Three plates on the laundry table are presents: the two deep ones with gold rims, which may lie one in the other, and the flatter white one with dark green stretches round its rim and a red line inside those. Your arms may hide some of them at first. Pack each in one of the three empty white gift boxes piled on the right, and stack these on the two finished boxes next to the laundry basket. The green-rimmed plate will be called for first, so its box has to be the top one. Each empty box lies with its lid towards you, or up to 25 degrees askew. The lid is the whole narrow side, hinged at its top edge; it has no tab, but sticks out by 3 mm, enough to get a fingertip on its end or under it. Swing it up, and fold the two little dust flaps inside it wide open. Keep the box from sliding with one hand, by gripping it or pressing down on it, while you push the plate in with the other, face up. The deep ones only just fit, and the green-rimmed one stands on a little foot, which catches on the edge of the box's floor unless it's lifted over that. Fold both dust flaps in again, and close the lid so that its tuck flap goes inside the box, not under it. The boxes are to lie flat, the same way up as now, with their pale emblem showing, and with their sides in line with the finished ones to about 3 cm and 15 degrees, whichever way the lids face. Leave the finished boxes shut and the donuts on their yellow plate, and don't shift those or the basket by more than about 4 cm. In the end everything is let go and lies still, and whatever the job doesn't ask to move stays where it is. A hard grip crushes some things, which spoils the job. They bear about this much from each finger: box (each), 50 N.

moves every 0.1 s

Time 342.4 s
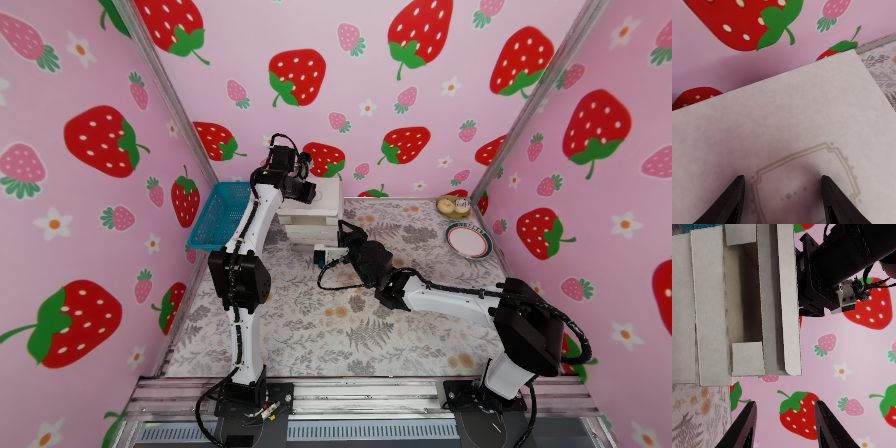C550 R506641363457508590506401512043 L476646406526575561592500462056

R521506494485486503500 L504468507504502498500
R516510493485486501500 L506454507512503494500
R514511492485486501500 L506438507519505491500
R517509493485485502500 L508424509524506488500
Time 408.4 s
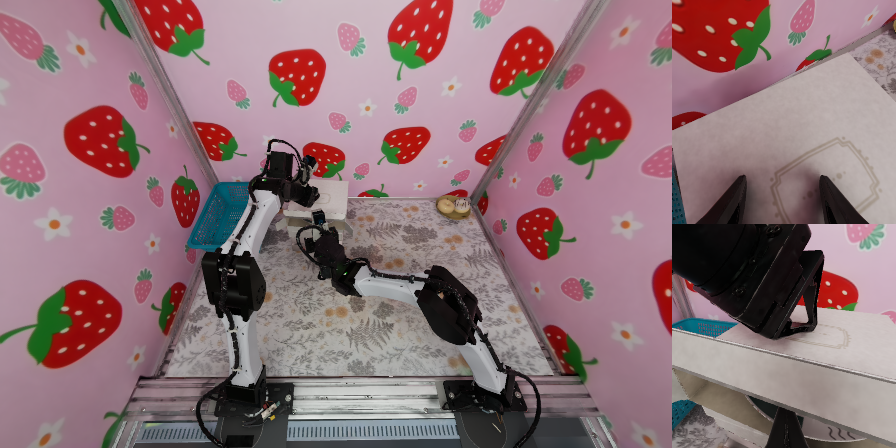C550 R484652377472507596596499528000 L480646405538566564585502447054

R504481477 L497508495496499501500
R504482474 L497507495496499501500
R504482475502501503500 L497508495496499501500
R501483478503501505500 L496508495496499501500
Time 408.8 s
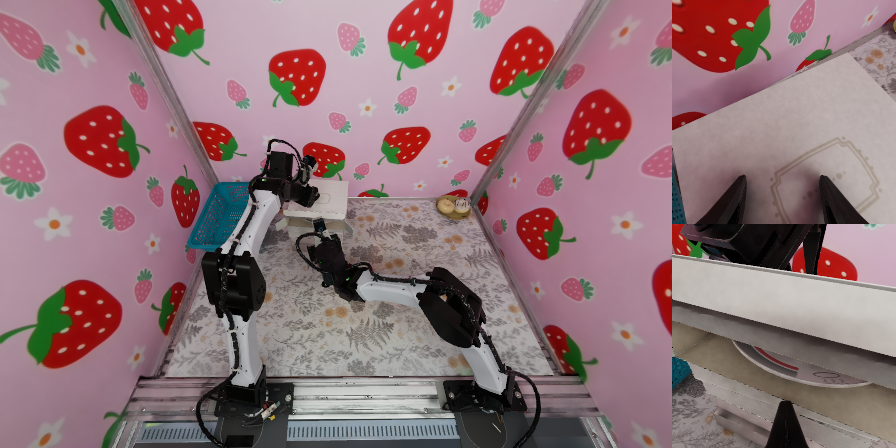C550 R487661373475516595596490527000 L480646405538566564585502447054

R496466481507499512500 L496508495496499501500
R492455486510499516500 L497508495496499501500
R491455488510499517500 L497508495496499501500
R491453491511499518500 L497508495496499501500
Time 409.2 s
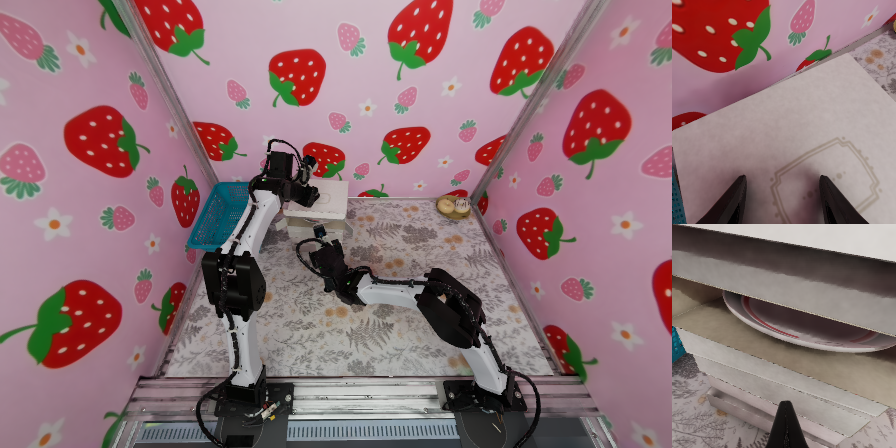C550 R488665372476519595595487527000 L480646405538566564585502447054

R490454491511499518500 L496508495496499501500
R491456494510499517500 L496508495496499501500
R491455496510499517500 L497508495496499501500
R491453498510499517500 L497508495496499501500
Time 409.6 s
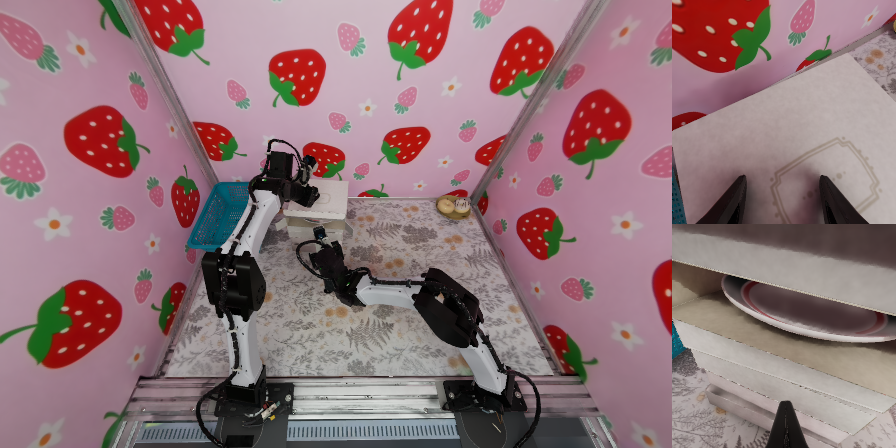C550 R488668372476519595595487527000 L480646405538566564585502447054

R490452498511498517500 L497508495496499501500
R490450498511498518500 L496508495496499501500
R490446498511498518500 L496508495496499501500
R489444496511498518500 L497508495496499501500
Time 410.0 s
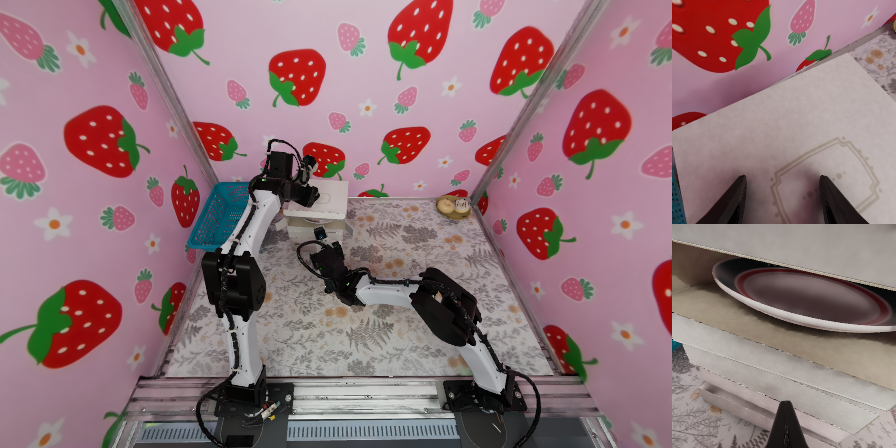C550 R489670373477520595595486526000 L480646405538566564585502447054

R488443495511498518500 L497508495496499501500
R487443494511497518500 L497508495496499501500
R487443494511497518500 L497508495496499501500
R488444495511498518500 L497508495496499501500
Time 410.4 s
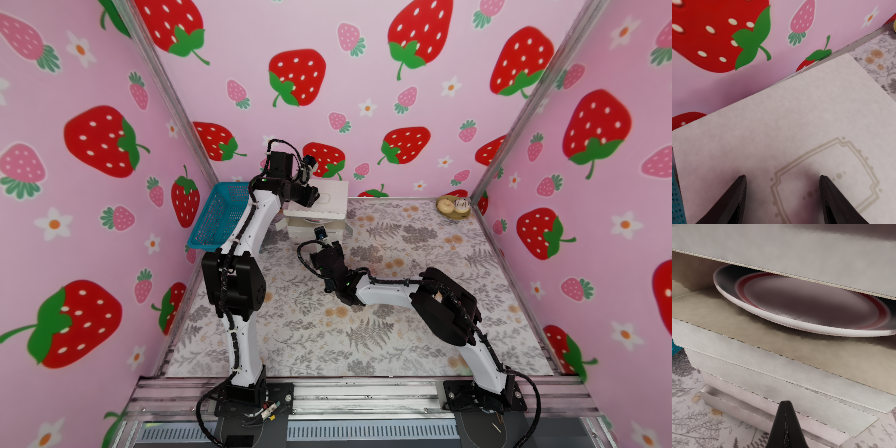C550 R489668373476518595596488526000 L480646405538566564585502447054

R490447496510498517500 L496508495496499501500
R492452496509498515500 L497508495496499501500
R496462497507499512500 L497508495496499501500
R499472499505500509500 L497508495496499501500
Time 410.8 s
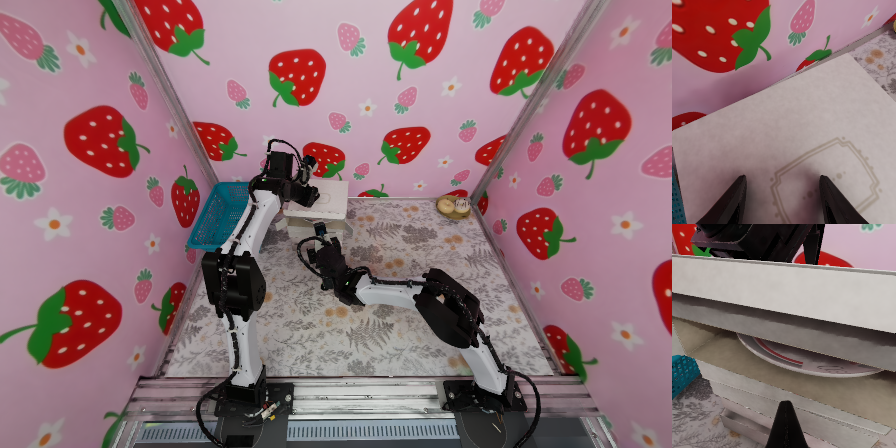C550 R486658372473509596596496527000 L480646405538566564585502447054

R500485500503500505500 L497508495496499501500
R501497500 L496508495496499501500
R500504500 L497508495496499501500
R501506500 L497508495496499501500
